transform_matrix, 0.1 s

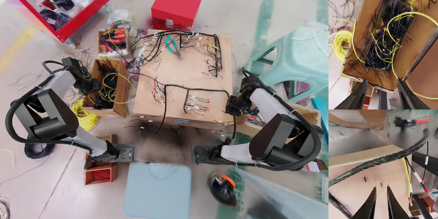R 249 -360 330, -4 0 -100, -96 29 4, 19. L 364 419 330, 18 8 -98, 37 -93 0, 54. Camera 54 -1 1011, 28 0 -96, 1 -100 0
right matrix: -0.288 -0.957 -0.041 0.249 -0.958 0.288 -0.004 -0.360 0.016 0.038 -0.999 0.330; gripper: 0.019
left matrix: 0.910 0.373 0.182 0.364 0.365 -0.928 0.076 0.419 0.197 -0.003 -0.980 0.330; gripper: 0.054

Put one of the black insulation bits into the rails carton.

right matrix: -0.306 -0.952 -0.015 0.250 -0.952 0.306 0.007 -0.352 -0.002 0.017 -1.000 0.335; gripper: 0.018
left matrix: 0.910 0.373 0.183 0.364 0.365 -0.928 0.078 0.419 0.199 -0.004 -0.980 0.331; gripper: 0.055
